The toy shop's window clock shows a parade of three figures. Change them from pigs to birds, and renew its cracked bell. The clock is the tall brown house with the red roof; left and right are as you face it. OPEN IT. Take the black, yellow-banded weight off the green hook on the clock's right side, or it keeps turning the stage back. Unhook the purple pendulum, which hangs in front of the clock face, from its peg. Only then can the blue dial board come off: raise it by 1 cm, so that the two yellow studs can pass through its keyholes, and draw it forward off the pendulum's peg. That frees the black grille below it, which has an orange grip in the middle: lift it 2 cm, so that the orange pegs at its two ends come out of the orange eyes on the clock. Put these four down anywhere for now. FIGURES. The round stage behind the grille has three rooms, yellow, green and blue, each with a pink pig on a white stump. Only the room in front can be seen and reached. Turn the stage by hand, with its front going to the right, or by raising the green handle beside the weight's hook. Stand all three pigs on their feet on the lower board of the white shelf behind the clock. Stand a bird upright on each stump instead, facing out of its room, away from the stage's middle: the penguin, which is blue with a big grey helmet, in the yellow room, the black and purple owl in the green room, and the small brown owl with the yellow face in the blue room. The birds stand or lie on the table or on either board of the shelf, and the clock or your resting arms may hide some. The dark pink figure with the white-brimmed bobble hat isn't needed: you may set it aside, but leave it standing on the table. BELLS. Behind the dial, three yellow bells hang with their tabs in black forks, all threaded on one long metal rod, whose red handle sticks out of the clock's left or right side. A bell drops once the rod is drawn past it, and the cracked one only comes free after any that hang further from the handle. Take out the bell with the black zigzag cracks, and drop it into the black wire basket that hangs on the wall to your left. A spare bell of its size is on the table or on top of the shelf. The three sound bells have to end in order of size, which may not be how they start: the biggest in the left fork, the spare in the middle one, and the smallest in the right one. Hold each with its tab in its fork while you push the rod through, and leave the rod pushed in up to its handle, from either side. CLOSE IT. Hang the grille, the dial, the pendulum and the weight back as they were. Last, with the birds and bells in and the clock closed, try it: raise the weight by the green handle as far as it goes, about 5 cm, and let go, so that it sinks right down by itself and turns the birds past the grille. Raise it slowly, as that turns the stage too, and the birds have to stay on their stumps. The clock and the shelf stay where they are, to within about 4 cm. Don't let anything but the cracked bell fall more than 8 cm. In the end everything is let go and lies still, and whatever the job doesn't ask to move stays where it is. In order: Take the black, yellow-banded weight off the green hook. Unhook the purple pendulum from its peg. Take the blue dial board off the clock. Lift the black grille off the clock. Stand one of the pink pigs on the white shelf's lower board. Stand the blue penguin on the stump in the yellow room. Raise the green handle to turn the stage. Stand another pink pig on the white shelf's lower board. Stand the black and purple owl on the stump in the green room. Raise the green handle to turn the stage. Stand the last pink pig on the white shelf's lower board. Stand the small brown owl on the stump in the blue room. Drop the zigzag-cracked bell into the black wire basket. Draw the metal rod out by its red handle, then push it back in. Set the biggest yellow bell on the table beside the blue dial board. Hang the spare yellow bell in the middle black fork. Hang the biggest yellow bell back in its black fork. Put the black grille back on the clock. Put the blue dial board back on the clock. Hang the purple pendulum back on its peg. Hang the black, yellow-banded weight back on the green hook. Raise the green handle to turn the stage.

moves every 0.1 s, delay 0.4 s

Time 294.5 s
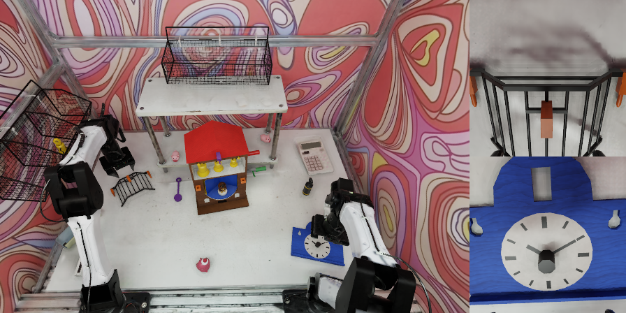C551 R574704325499600501596501474060 L394701389500600500582500557052

L500496501
L500497500
L500497500
L500497500
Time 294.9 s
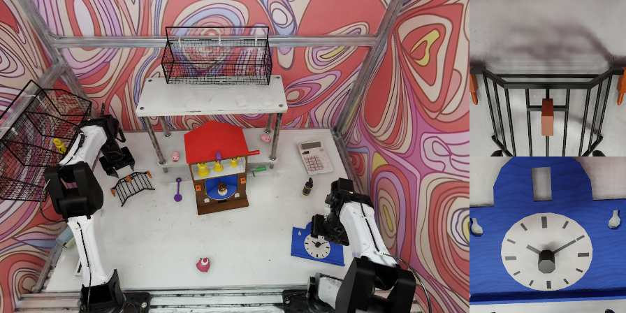C551 R574704325499600501596501474060 L394700389500600500582500557052

hold
hold
hold
hold
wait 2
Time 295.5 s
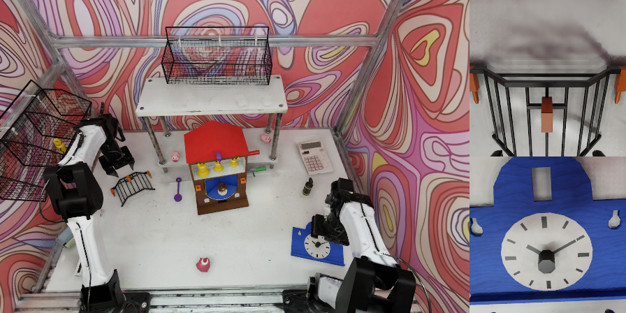C551 R574704325499600501596501474060 L394699389500600501582500557052

hold
L500496500
L500490500
L500490500
L500493500
L501499498
L501500498
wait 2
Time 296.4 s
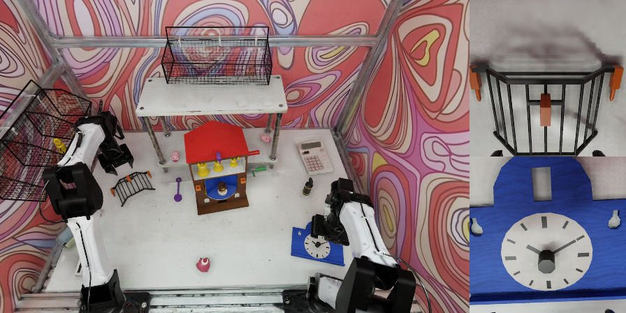C551 R574704325499600501596501474060 L394697390499600502582499557052

L500502501
L500503500
L500503501
L500503501
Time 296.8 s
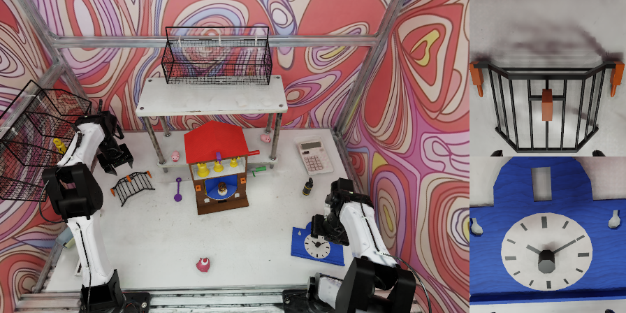C551 R574704325499600501596501474060 L395696389500600501582499557052

L499503501
L499503500
L500503500
L500503501
L500502501
L500502500
L500502500
L500502500
L500502500
L500502501
L500502501
L500502500
L500502500
L500502500
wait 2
L500512500
L501522500
L501528500
L501528501
L500523504
L500521504
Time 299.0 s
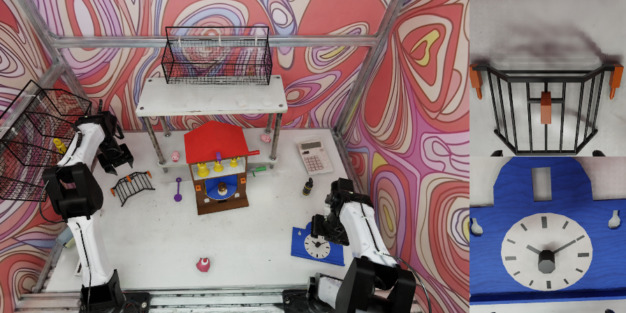C551 R574704325499600501596501474060 L394698389500600502582499557052

L500519504
L500520504
L500515503
L500509502
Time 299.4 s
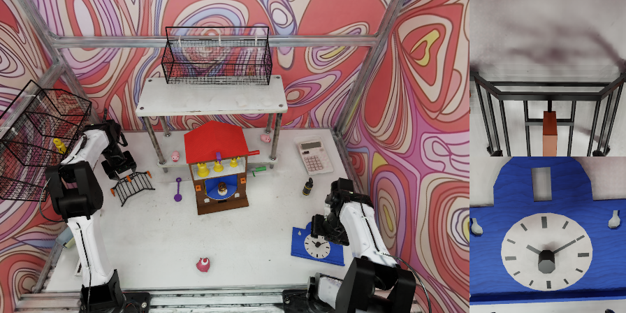C551 R574704325499600501596501474060 L395706389500600500582500557052

L501503501
hold
L501501498
L501500498
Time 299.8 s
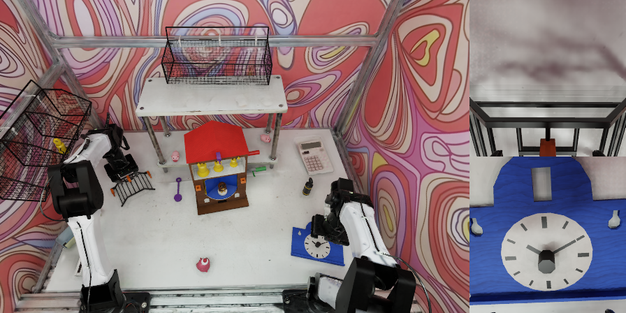C551 R574704325499600501596501474060 L394712389500600501582500557052

hold
L501498500
L501498500
L501498500
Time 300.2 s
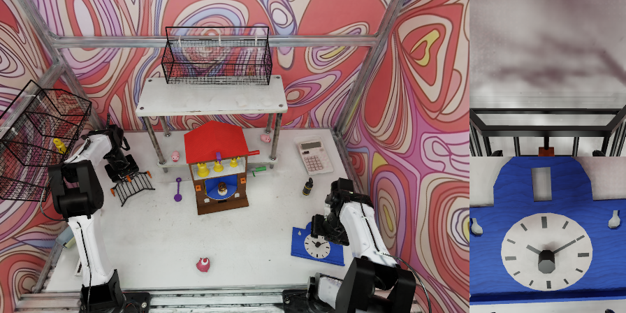C551 R574704325499600501596501474060 L394713390500600501582500557052

L501498500
L501498500
L501498500
L500498500
L500498500
L500498500
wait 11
L500498501500500500460
L500498501500500500460
L499499501500500500465
L500500501500500500465
L500500500500500500465
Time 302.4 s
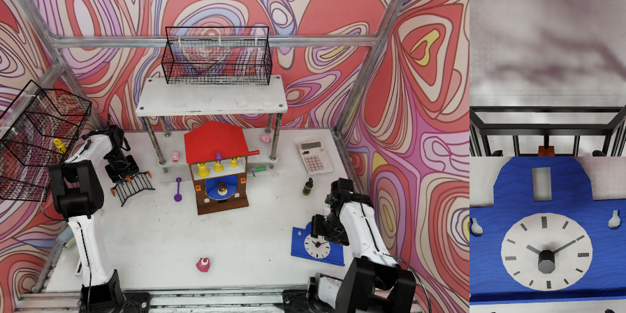C551 R574704325499600501596501474060 L395713389500600501582500557044

hold
hold
hold
hold
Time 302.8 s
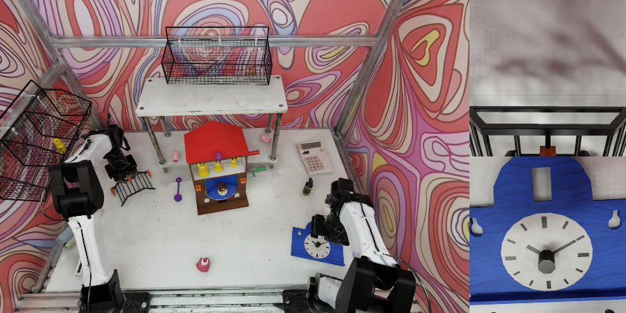C551 R574704325499600501596501474060 L395712389500600501582500557036

L500500500500500500517
L500500500500500500517
L500500500500500500515
hold
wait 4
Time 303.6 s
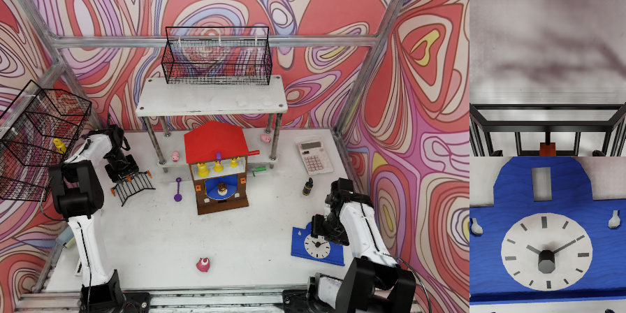C551 R574704325499600501596501474060 L395712389500600501582500557052

L500492500
L500484500
L500477500
L500474498
L500474496
L501473494
L501482494
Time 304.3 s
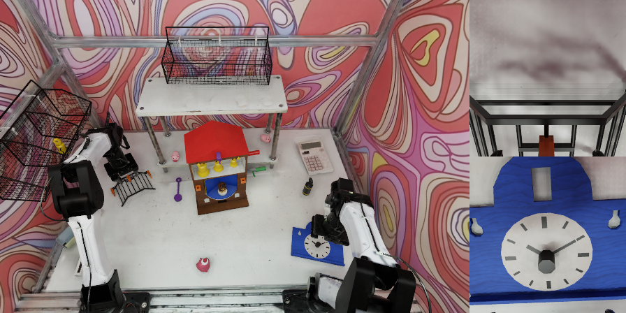C551 R574704325499600501596501474060 L395709390500600501582500557052

L501491493
L501498493
L500499496
L500499498
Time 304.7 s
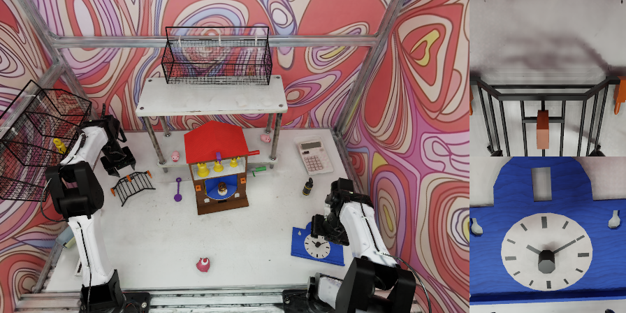C551 R574704325499600501596501474060 L394701391499600503582499557052

L500498498
hold
hold
hold
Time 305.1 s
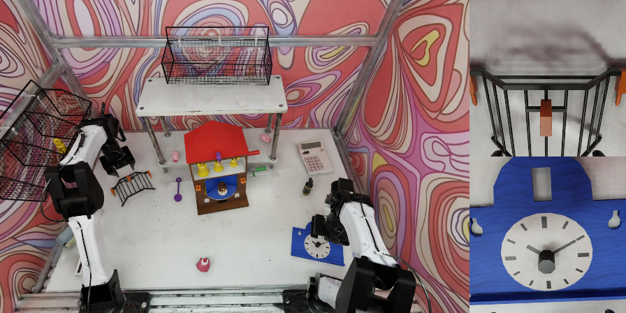C551 R574704325499600501596501474060 L395700390500600501582500557052

L500493500
L500487500
L500487500
L499490501
L500497499
hold
L499498501
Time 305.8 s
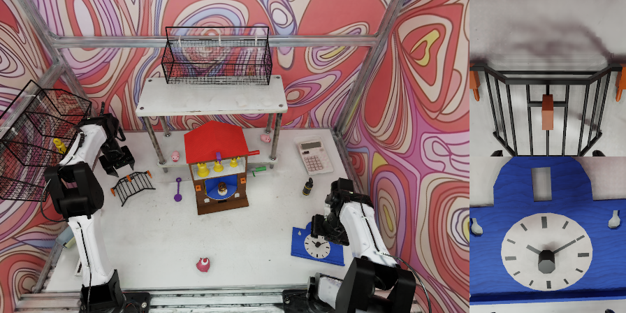C551 R574704325499600501596501474060 L395699389500600500582500557052

L499498501
L499498502
hold
hold
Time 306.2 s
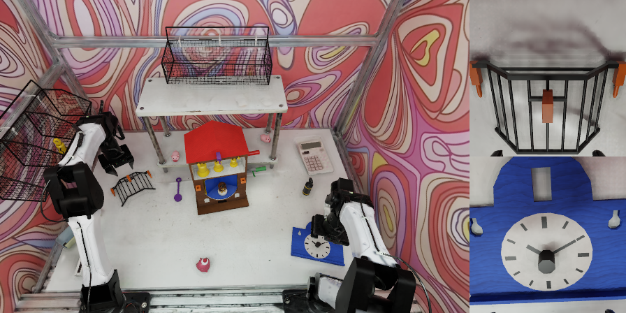C551 R574704325499600501596501474060 L395697389500600500582500557052

hold
L500502500
hold
L500502500
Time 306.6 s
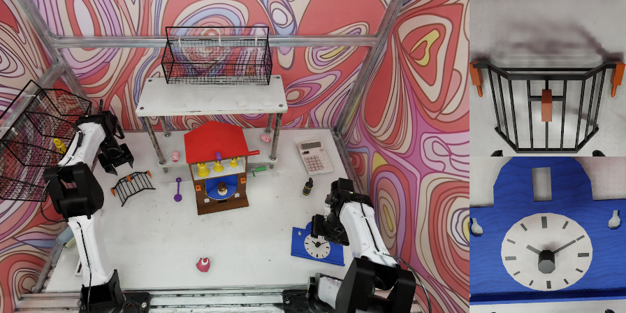C551 R574704325499600501596501474060 L395696390500600501582500557052

L500502500
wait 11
L500512500
L500522501
L501529501
L500528503
L500524505
L500522506
L500522505
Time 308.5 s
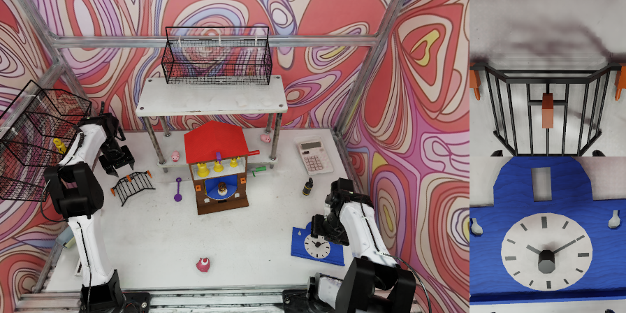C551 R574704325499600501596501474060 L395700389500600499582500557052

L500522504
L500518503
L500512503
L500508503
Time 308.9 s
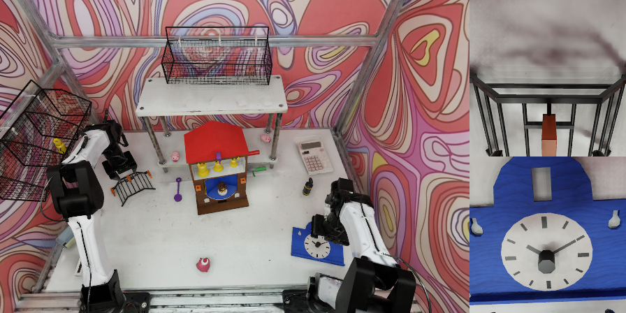C551 R574704325499600501596501474060 L395707389500600499582500557052

L501507501
L501507499
L501507499
L501507498
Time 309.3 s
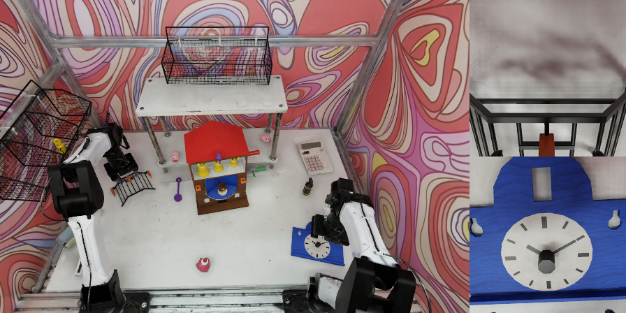C551 R574704325499600501596501474060 L395710390500600501582500557052

L501506499
L501505499
L501504499
L501503499
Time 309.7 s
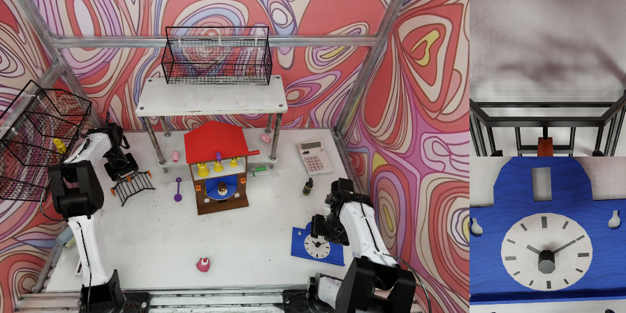C551 R574704325499600501596501474060 L395711390500600502582499557052

hold
hold
hold
L500499500500500500460
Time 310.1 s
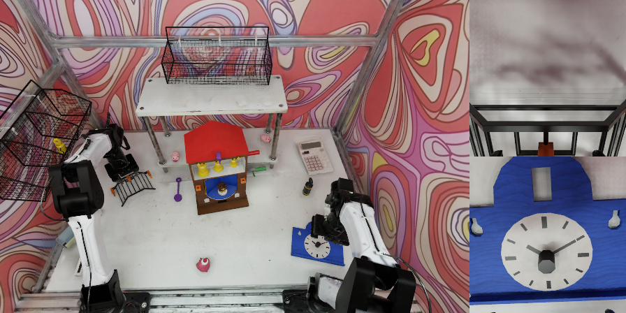C551 R574704325499600501596501474060 L395712390500600501582500557052

L500499500500500500460
L500499500500500500468
L500500500500500501488
L500500500500500501492
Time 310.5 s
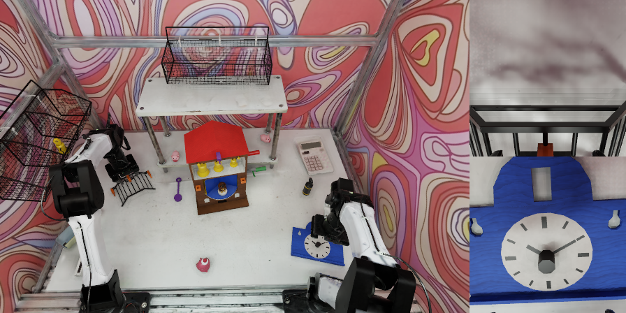C551 R574704325499600501596501474060 L395712390500600501582500557042

L500500500500500500492
L500500500500500500492
hold
hold
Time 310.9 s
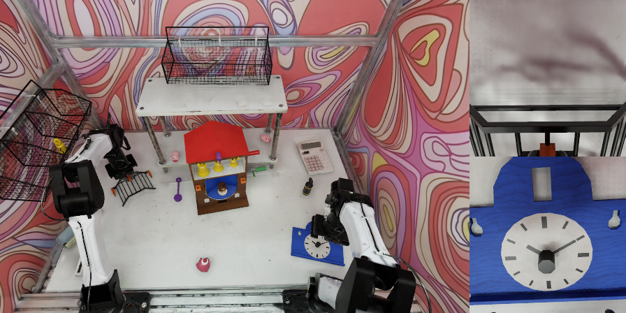C551 R574704325499600501596501474060 L395712390500600501582500557009

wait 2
L500487499
L500475499
L506465492502501501492
L511459487505501501492
L521461473509502501492
L527459465514502501492
L533459461520502501492
L536460465524501501492
L540462465527501501492
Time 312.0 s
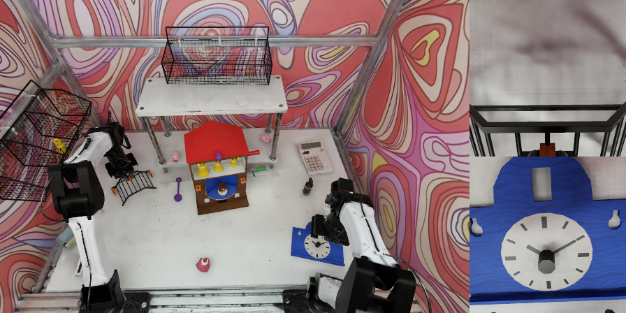C551 R574704325499600501596501474060 L398708387500600500583500556009

L542462464528501501492
L543463461529500500492
L543462461529499500492
L541463460528498499492
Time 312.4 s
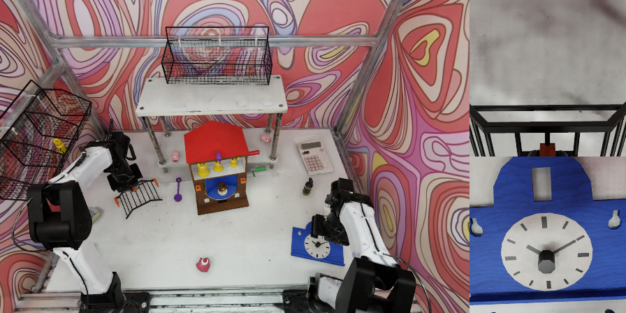C551 R574704325499600501596501474060 L410700369500599510585495552009

L540465459526497499492
L535469463524495499492
L531472466522494500492
L527477475522492502492
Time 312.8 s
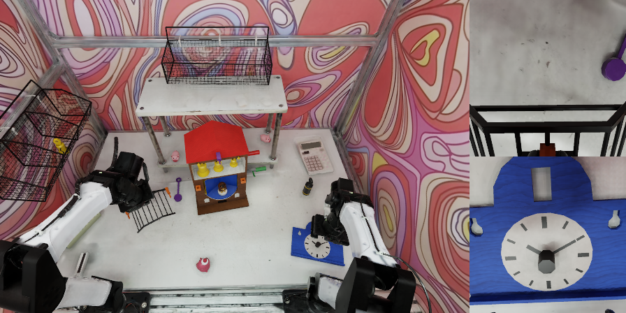C551 R574704325499600501596501474060 L427691351501594533589484543009

L527479481523491504492
L533480495529490508492
L541480507535490511492
L551475525542491513492
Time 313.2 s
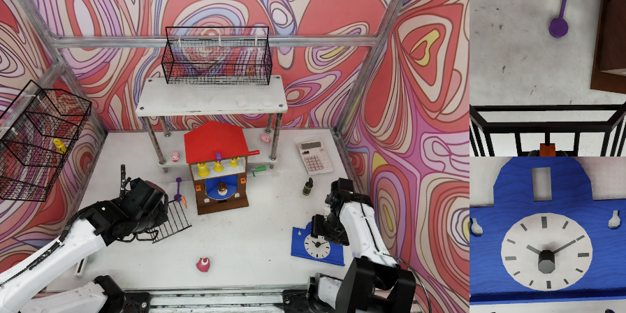C551 R574704325499600501596501474060 L444683336506585552592475531009

L558470537546493513492
L561464543548495511492
L562461542548498510492
L552462534541499509492
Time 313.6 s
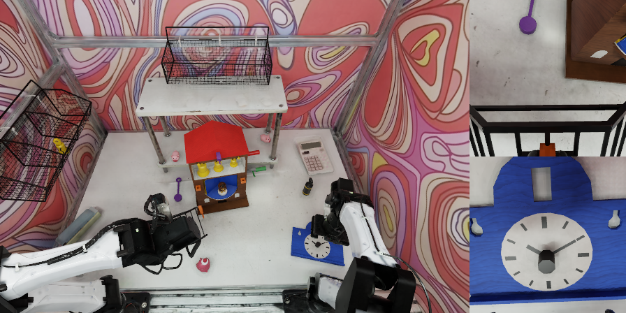C551 R574704325499600501596501474060 L459684329496572569596483523009

L542462527534499508492
L531462520527498505492
L525465516522498503492
L520470513519498503492
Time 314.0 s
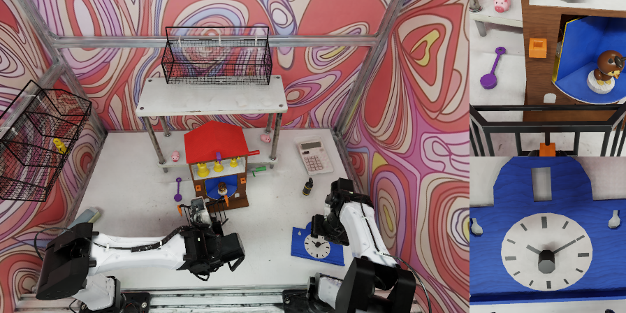C551 R574704325499600501596501474060 L479685340486540591598493518009

L516477511516497504492
L510481508511497503492
L505479505508496500492
L498479511506495498492
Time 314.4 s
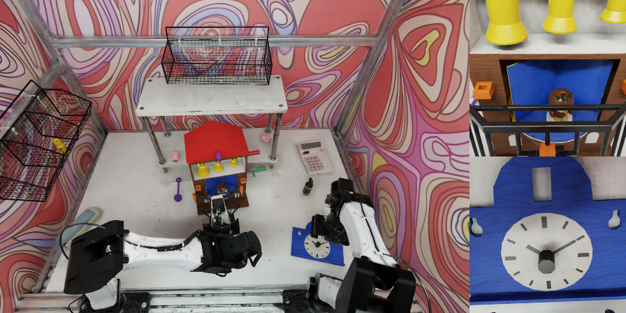C551 R574704325499600501596501474060 L489680346487517598599497514009

L494485517504494498492
L492492523503494499492
L491495527502494499492
L493493521502495498492
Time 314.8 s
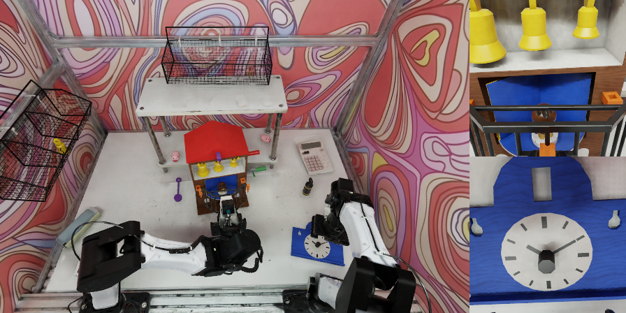C551 R574704325499600501596501474060 L494678347487507599599501513009

L497491512501498498492
L501490506501500497492
L501490505501500497492
L501490505501500497492
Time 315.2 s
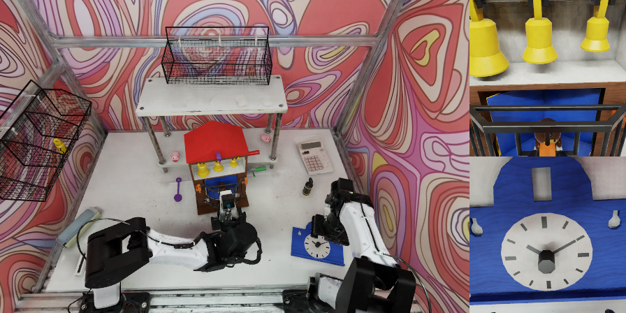C551 R574704325499600501596501474060 L492678353482505598598501518009

L501490505501500497492
L501490505501500497492
L501491504501500497492
L501492503
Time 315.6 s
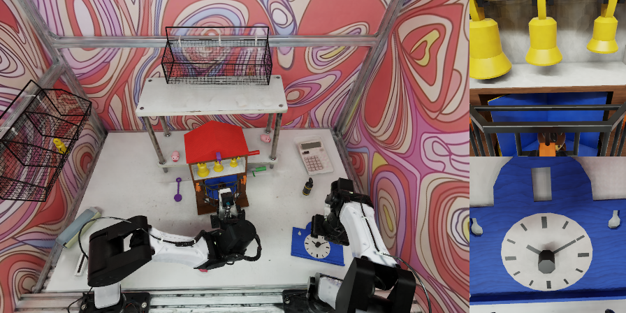C551 R574704325499600501596501474060 L492678354481505598598501519009

L500494501
L500496500
L499497500
L499497500
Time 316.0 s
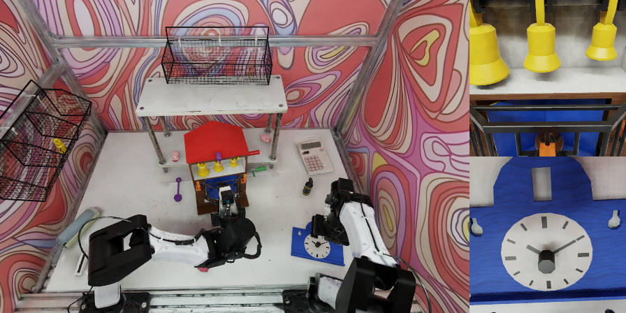C551 R574704325499600501596501474060 L492677355481504598598500519009

L499497500
L499497500
L499497500
L499498500
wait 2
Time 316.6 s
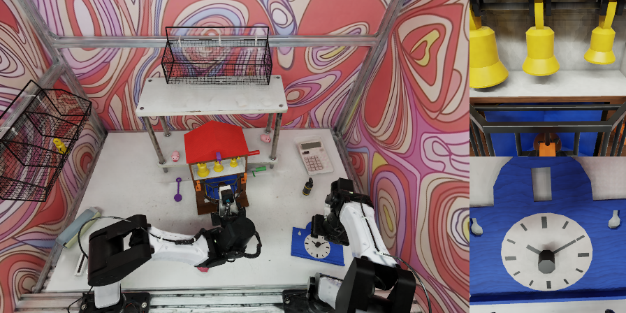C551 R574704325499600501596501474060 L492677355482504598598499518009

hold
hold
L498501501
L496501503
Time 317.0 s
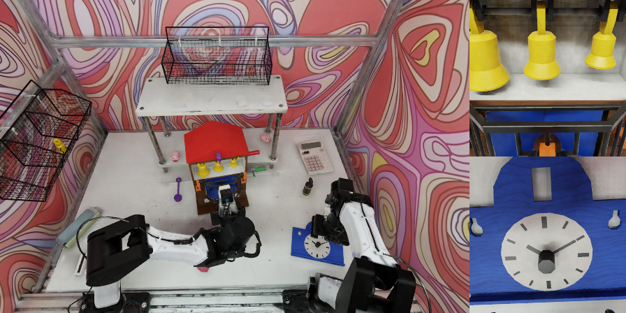C551 R574704325499600501596501474060 L492676355482504598598498518009

L495502504500500501492
L495504504
L496505501
L497506499
L498506499
L498507499
L498507498
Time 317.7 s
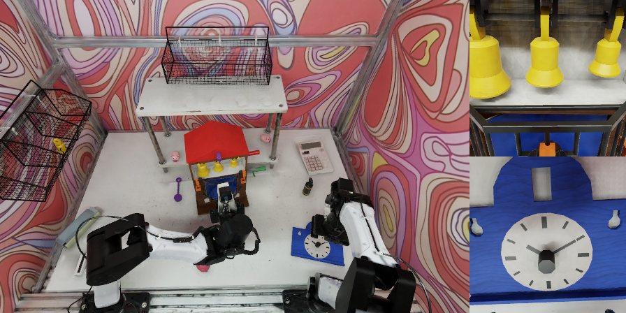C551 R574704325499600501596501474060 L491675357481504598598497519009

L498506499
L499504499
L500502499
hold
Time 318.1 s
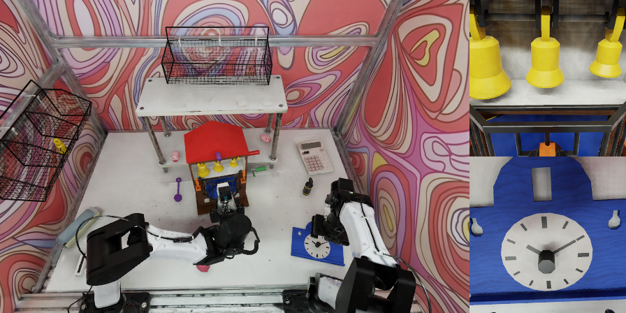C551 R574704325499600501596501474060 L491675357481504598598498519009

hold
hold
L501502500500500501508
L501502501
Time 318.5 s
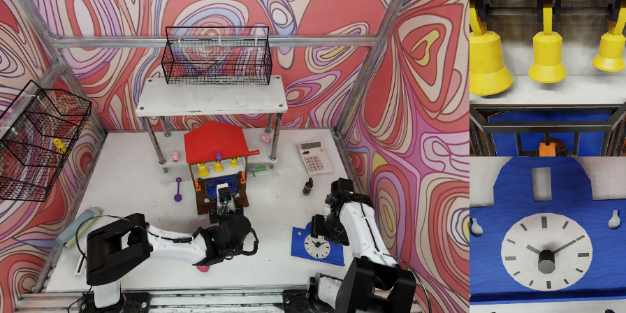C551 R574704325499600501596501474060 L490676356481504598598499519009

L501502501
L501503501
L501505501
L501508501499500502500
L501509501
L501511501499500503500
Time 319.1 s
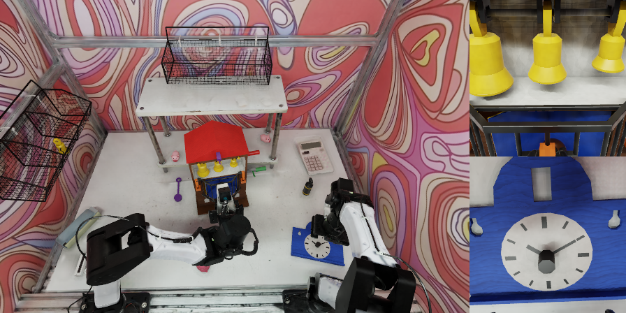C551 R574704325499600501596501474060 L490676356481504598598499519009

L501514501499500503500
L501516501
L501517501500500502500
L501516501
L501516501501500500500
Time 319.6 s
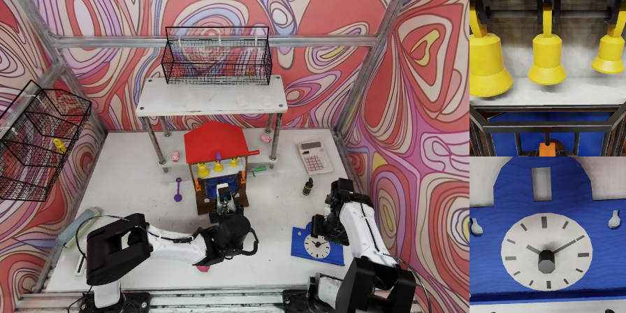C551 R574704325499600501596501474060 L490676356481504598598499519009

L501519501501500500500
L500518501
L500518501
L500517501
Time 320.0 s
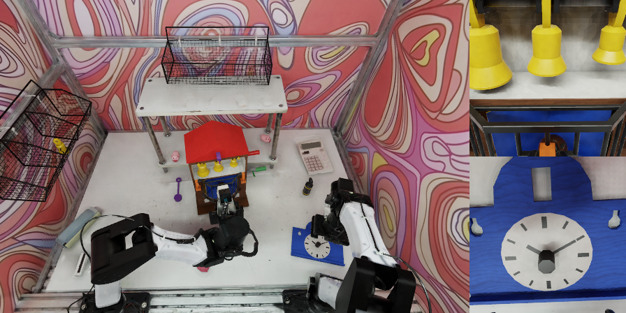C551 R574704325499600501596501474060 L490678356481503598598499519009

L500517501
L500516500499500503500
L500514499
L501509499
